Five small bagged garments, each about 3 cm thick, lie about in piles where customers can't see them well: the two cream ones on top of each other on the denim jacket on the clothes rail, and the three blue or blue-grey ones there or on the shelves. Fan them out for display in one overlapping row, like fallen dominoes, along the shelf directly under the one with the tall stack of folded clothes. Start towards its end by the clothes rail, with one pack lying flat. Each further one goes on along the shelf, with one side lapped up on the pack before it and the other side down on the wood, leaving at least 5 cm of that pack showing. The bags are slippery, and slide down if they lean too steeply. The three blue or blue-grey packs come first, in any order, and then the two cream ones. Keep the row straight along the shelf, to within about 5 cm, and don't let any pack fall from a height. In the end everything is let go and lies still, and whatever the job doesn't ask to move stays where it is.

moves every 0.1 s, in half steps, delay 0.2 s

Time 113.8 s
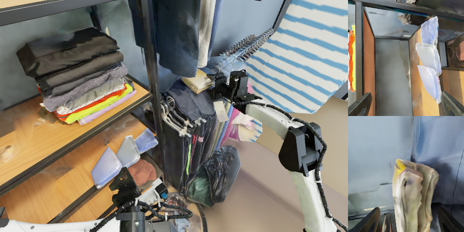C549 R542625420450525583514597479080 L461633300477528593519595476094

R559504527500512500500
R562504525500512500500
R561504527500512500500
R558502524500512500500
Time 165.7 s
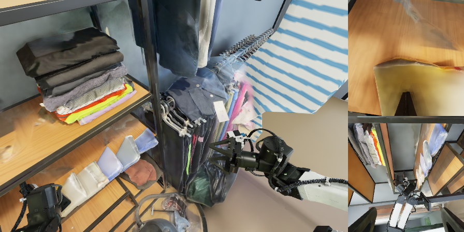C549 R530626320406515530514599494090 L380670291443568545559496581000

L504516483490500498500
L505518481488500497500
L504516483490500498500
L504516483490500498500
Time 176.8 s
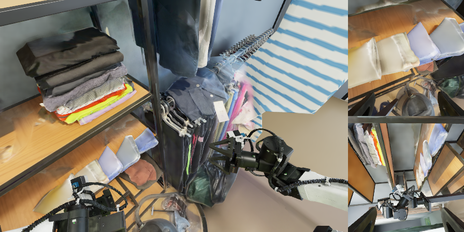C549 R530626320406515530514599494090 L429649292468563571591499542084

L491490502506500508500
L491490502506500508500
L493490502506500508500
L495492503505500505500
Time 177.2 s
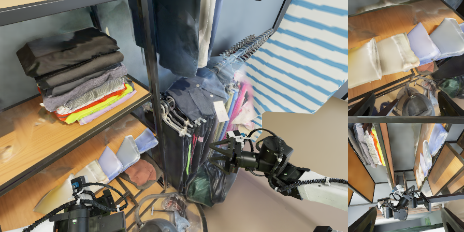C549 R530626320406515530514599494090 L429648291468562572591499542084

L498496501
hold
hold
hold
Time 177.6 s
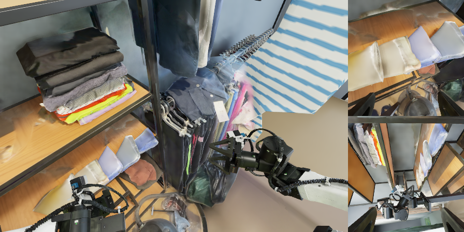C549 R530626320406515530514599494090 L428647292466559573591500542084

hold
hold
hold
hold
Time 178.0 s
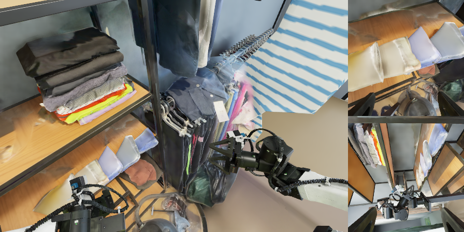C549 R530626320406515530514599494090 L428647292466559573591500542084

hold
hold
hold
hold
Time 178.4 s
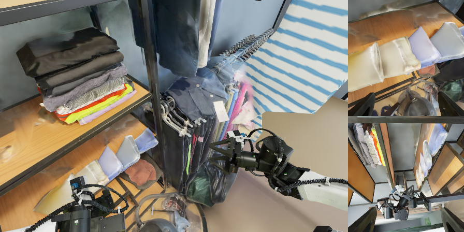C549 R530626320406515530514599494090 L428647292466559573591500542084

hold
hold
hold
hold
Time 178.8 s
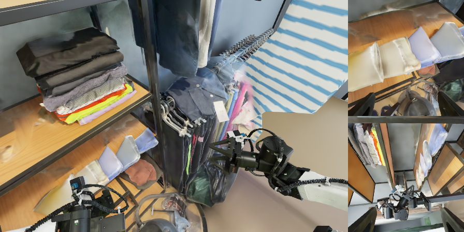C549 R530626320406515530514599494090 L428647292466559573591500542084

done
